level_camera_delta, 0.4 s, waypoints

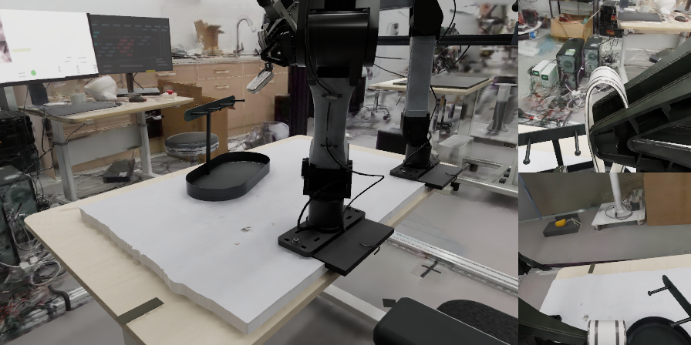R 14 -7 875, -54 23 -81, -78 22 58, 15. L 26 22 860, -79 21 58, 58 -5 81, 40. Camera 327, 0 34 94, 100 0 0

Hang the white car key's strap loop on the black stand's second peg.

R500500500500500500485 L497509504496502500501
